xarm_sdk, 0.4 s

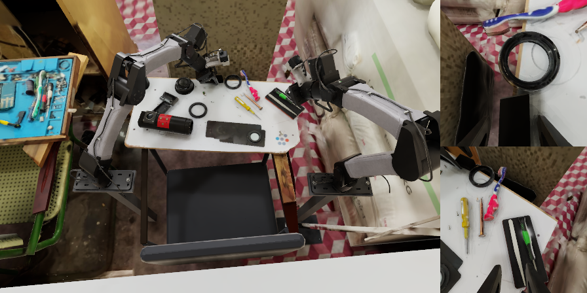R 298 -244 128, 55 36 -75, 55 -84 0, 28. L 446 32 17, 5 -57 -82, -100 -9 1, 52. Camera -289 -25 908, 43 3 -90, 2 -100 -2
right.set_servo_cartesian([297.9, -243.9, 127.5, -179.7, -41.2, 33.0])
right.set_gripper_position(256)
left.set_servo_cartesian([446.2, 31.5, 17.0, 179.6, -34.8, -84.6])
left.set_gripper_position(480)

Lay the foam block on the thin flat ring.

right.set_servo_cartesian([298.0, -243.8, 127.7, -179.7, -41.2, 33.0])
right.set_gripper_position(252)
left.set_servo_cartesian([444.7, 34.6, 17.1, 179.4, -34.3, -83.2])
left.set_gripper_position(476)
